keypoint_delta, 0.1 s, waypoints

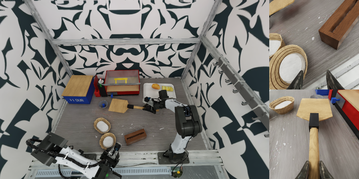R 76 797 456, -84 53 11, 13 0 99, 19. L -127 816 165, 22 61 77, 84 28 -46, 41. Camera 884, 0 78 63, 100 0 0

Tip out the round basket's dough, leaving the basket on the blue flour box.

R499499499504500520500500483 L491502503489505503485491506
